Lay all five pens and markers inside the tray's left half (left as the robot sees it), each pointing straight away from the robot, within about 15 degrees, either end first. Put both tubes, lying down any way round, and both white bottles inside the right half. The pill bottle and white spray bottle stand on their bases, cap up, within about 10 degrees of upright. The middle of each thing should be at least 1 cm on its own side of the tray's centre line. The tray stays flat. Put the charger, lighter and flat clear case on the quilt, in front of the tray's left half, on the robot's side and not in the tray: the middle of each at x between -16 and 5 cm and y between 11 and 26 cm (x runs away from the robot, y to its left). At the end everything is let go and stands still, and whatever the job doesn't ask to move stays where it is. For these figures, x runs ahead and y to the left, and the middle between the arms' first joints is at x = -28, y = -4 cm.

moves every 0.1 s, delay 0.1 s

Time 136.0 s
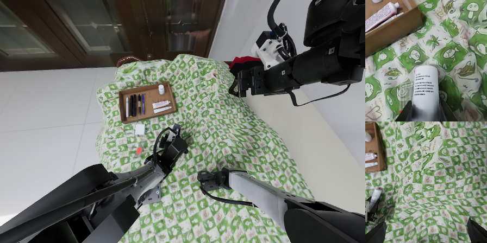C566 R555565308492589546599501516092 L495638293503562579595522480029

L518448511503490493490
L518446513504482491490
L510454515503476491490
L502458519503472491490
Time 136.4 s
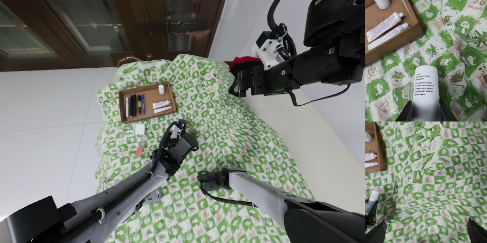C566 R555565308492589546599501516092 L499627294493566575597522489029

L494463526503471491490
L490470530502471491490
L487478531500472490490
L486483532498472489490
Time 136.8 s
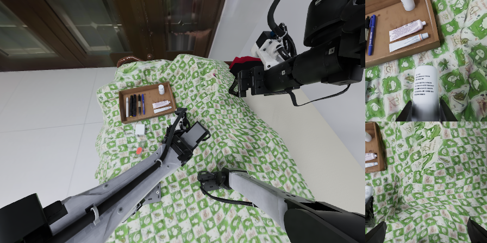C566 R555565308492589546599501516092 L496619300476569568597519515029

L486486532497473489490
L487488532497474489490
L487490531496475488490
L487492529495476487490
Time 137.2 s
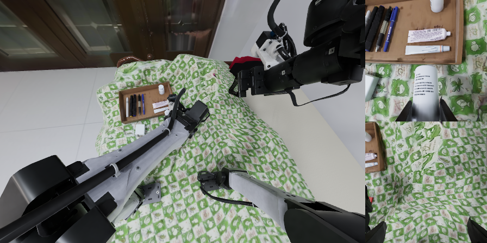C566 R555565308492589546599501516092 L490616310461576552589516543029

L487493528494477486490
L488494527494477485490
L489495526493478484490
L490496525493478483490
